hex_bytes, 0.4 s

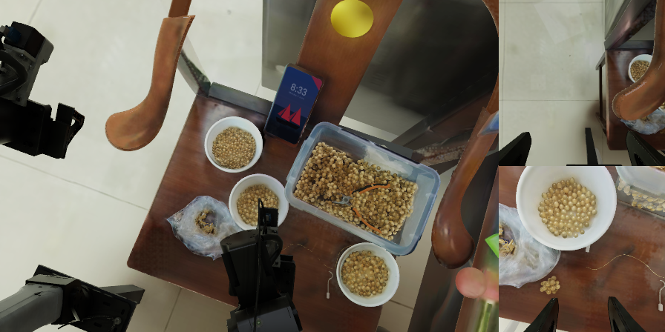R 25 784 24, 6 93 37, 99 -3 -10, 48. L -282 564 221, 16 87 46, 94 0 -34, 92. Camera 871, 0 97 24, 100 0 0

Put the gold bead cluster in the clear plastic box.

72B7188328767E76A57A7800800800800800800000
